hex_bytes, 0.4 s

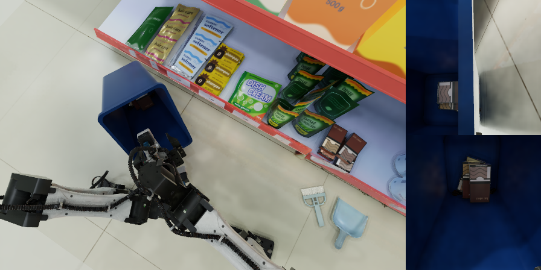R -139 642 123, -41 51 76, 87 -3 49, 84. L -144 747 109, 14 29 95, 17 94 -31, 7. Camera 861, 0 97 23, 100 0 0

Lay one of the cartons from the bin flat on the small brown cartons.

7C2834A427FE83A7E51B78148037F67F18127EAFFF
